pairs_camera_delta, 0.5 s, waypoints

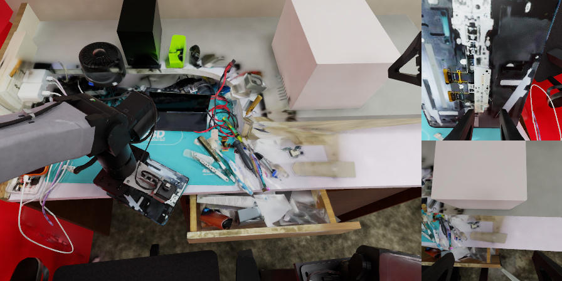R 322 -108 352, -9 -4 100, 99 -6 8, 92. L -182 97 540, -8 51 86, -41 77 -49, 31. Camera 556, 5 -48 -87

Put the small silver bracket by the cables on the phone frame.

R: position x=+0 y=+0 z=+0 | L: position x=-138 y=-41 z=+2 rotation rx=+1.7 ry=-5.5 rz=-11.4 grip=+1
